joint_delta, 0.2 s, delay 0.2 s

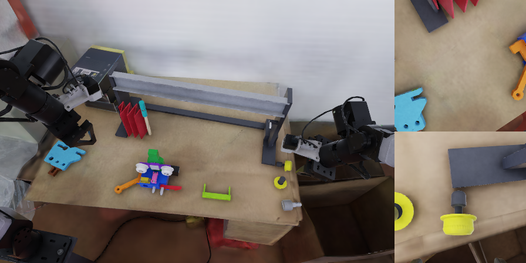R joints 12 92 59 -38 -16 -68, 322 -274 65, 22 35 -91, 97 -15 18, 54. L joints -16 75 71 -70 7 14, 255 312 176, 23 -18 -96, -52 -85 3, 91. Camera -49 -39 673, 57 10 -81, 17 -99 0

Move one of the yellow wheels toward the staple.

R500500500500501500499 L752441284666507622501
